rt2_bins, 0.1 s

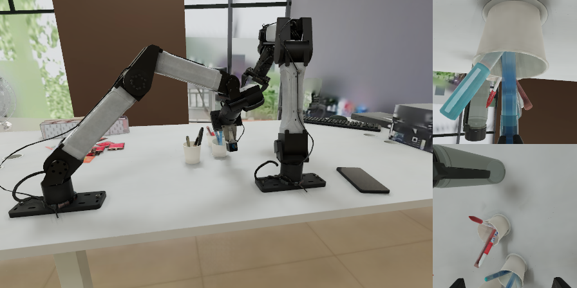R 396 -304 232, 34 34 -88, -40 -80 -46, 68. L 256 -154 121, 83 2 -55, -7 100 -7, 7. Camera -580 22 329, 94 -18 -31, -18 -98 0

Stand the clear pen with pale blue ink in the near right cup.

0 128 128 128 128 128 128 71 128 129 123 130 129 128 255
